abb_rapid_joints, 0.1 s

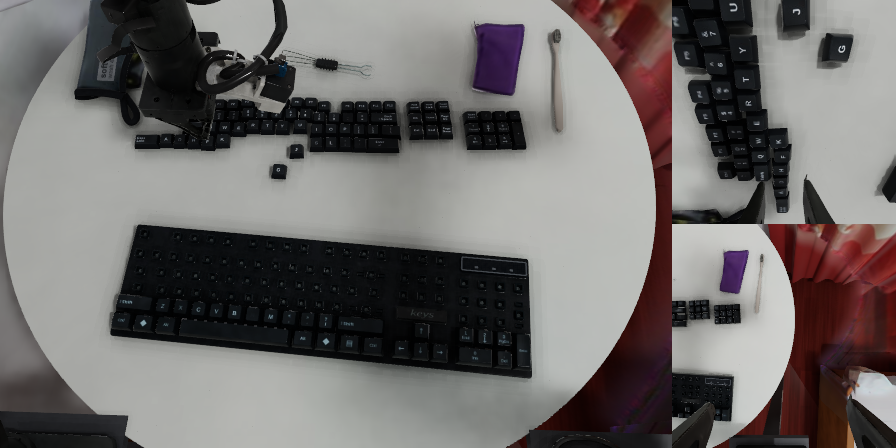R joints -13 79 98 -84 -7 -10, 280 -354 295, 45 2 -89, -1 -100 -3, 92. L joints -22 119 95 -66 0 69, 372 162 57, 1 0 -100, -100 1 -1, 25. Camera 26 -13 535, 42 3 -91, 3 -100 -2
T_ROB_R: MoveAbsJ [-13.1,78.5,98.2,-83.9,-6.5,-10.5], vmax, fine, tool0;
T_ROB_R: g_MoveTo 91.8;
T_ROB_L: MoveAbsJ [-21.9,119.5,95.2,-65.7,0.3,69.0], vmax, fine, tool0;
T_ROB_L: g_MoveTo 24.6;

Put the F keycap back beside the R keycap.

T_ROB_L: MoveAbsJ [-21.7,121.8,94.2,-64.2,0.0,69.2], vmax, fine, tool0;
T_ROB_L: g_MoveTo 24.3;
